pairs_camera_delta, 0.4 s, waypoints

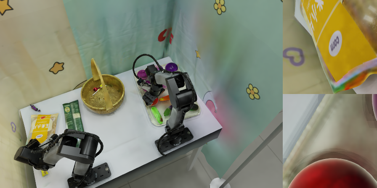R 61 30 1369, -11 49 87, 65 -63 44, 82. L -517 252 1161, -48 -23 85, 45 76 46, 60. Camera 1164, -1 -59 -81

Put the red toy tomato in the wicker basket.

R: position x=-1 y=-1 z=-1 rotation rx=-0.1 ry=+0.0 rz=+0.0 grip=-18 | L: position x=+0 y=+0 z=+0 rotation rx=+0.1 ry=+0.1 rz=+0.1 grip=-1
